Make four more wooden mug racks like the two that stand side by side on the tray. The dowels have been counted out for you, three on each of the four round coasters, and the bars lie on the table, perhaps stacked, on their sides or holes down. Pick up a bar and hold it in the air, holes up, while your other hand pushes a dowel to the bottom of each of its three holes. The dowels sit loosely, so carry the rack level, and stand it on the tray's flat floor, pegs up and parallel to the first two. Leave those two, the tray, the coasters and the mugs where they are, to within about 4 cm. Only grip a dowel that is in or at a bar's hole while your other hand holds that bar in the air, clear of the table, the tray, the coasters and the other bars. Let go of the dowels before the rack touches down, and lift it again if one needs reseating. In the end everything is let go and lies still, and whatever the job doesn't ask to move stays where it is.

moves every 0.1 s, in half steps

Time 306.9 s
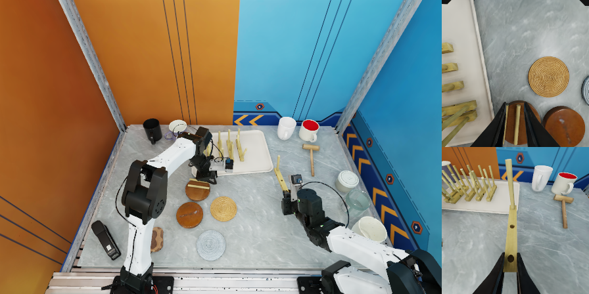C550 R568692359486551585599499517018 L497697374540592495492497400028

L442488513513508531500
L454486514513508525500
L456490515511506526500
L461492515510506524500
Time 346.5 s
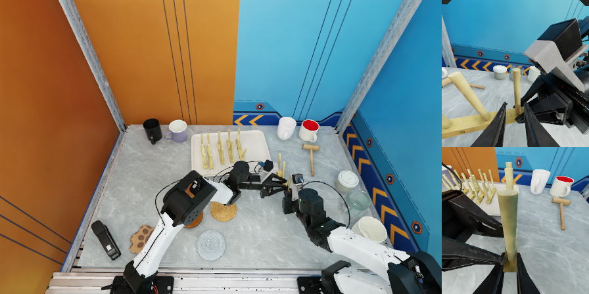C550 R568691360487549586599499516018 L566684362600500494494485401028

R495514494495498498490 L513464485507504492500
R493514495496498500490 L512464483507504492500
R496514496 L495464480507504492500
R495512494496498500490 L476464479507504492500
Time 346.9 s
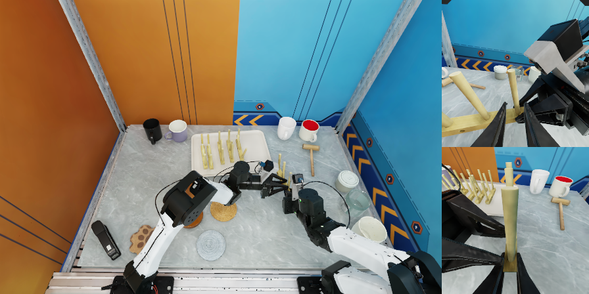C550 R569691360487549586599498516018 L566683362600500495495485401028

R494512496496496500490 L447462475507504492500
R495512498 L425462475507506492500
R497510499 L438466484507506492500
R498510501 L433456491509504491500
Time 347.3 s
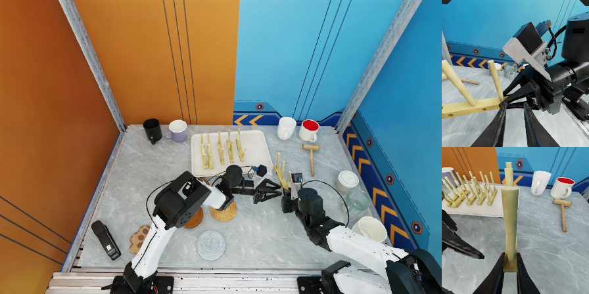C550 R567690361486547587599499517018 L559683355600501491491484402028

R499516498495500498490 L424442505510498488500
R501522497492500497490 L419438503510498488500
R501524497492500497490 L417426504512498487500
R500522500492500497490 L420424500512498487500
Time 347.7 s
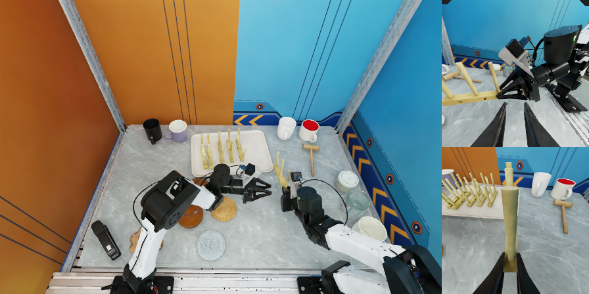C550 R567690362485547587599500517018 L547677353600500491491484402028

R500522500492500497490 L422432496511498490500
R498522505492500497490 L418436496511498490500
R496522511494500496490 L414442494509498491500
R496524511494500496490 L427452496507498492500
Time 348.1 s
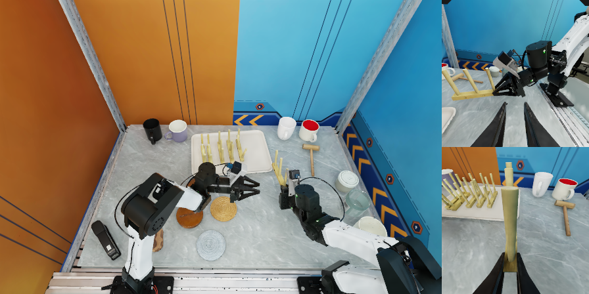C550 R566691365486547587599500517018 L536670350600499491491485402028

R495524516494500496490 L424472496508498494500
R493522521494500496490 L420490493508498494500
R495520516494500496490 L433500496506498495500
R494520523 L456490502508498494500
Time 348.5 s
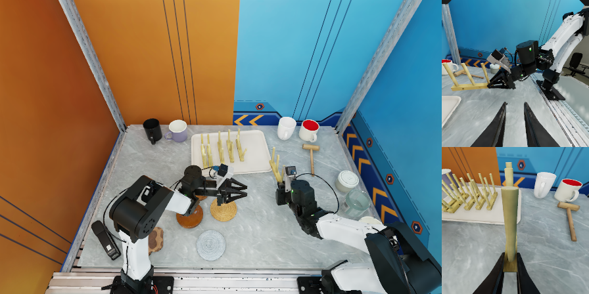C550 R564691369486547587599500517018 L526672348600499491491483402028

R492524529496502497490 L481476507512500492500
R488528539495502498490 L488476508512498492500
R488528542 L487478511510496493500
R488524544 L488480513508496494500
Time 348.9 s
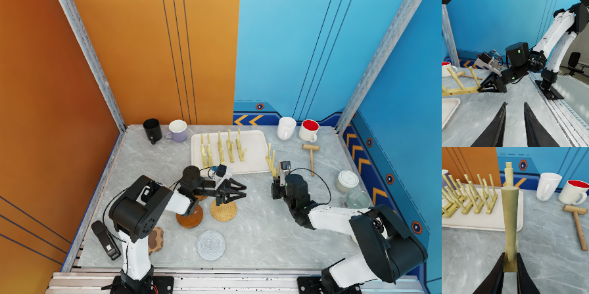C550 R560693377485547587599500516018 L525671347599498490490486402028

R488522544496502497490 L488482513506496495500
R489526541 L490484512507496496500
R491530540496502496490 L494488510505496497500
R491532540494502496490 L497492504
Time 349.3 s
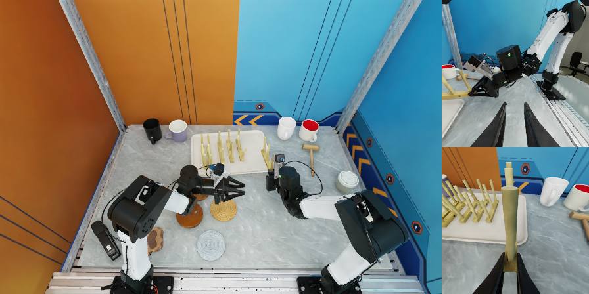C550 R556693386485545588599501516018 L524669349600496491491488401028

R491532540494502496490 L499496503
R492532542494502496490
R494532541493504495490
R494536541493504495490
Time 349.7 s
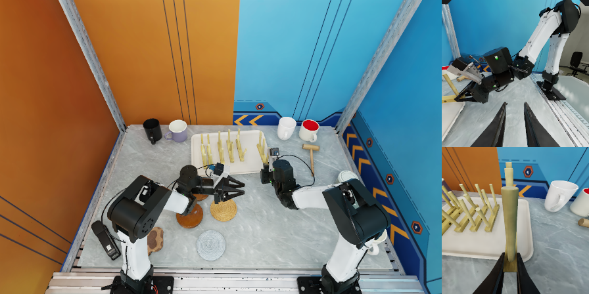C550 R552694395485543589599501516018 L524669349600496491491489401028

R496538540493504495490
R497540539490504494490
R497540539490504494490
R497540539490504494490
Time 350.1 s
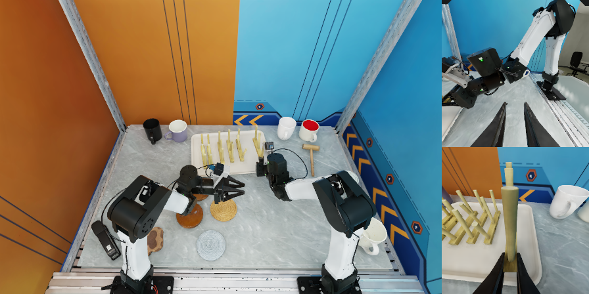C550 R548694404484541590599502516018 L524669349600496491491489401028

R499546538489506492490
R500554536487506493490
R499558534485506492490
R494562528485504492490
